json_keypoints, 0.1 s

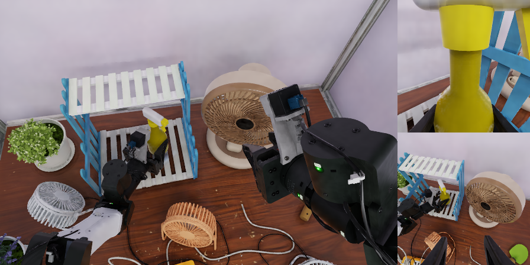R 344 -128 417, 80 21 -57, 25 -97 -1, 45. L 563 52 100, 81 -58 -10, -58 -81 4, 57. Camera 161 12 807, 49 -10 -86, -19 -98 1
{"right": {"points": [248.2, -153.7, 485.1, 335.6, -96.7, 417.5, 352.0, -159.8, 417.1]}, "left": {"points": [465.8, 121.9, 111.1, 540.1, 20.5, 101.1, 585.0, 82.9, 98.3]}}

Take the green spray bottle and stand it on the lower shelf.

{"right": {"points": [252.8, -151.6, 480.7, 338.8, -95.5, 410.6, 355.3, -158.7, 410.7]}, "left": {"points": [477.1, 125.9, 99.0, 564.3, 41.7, 92.6, 585.3, 71.3, 92.5]}}
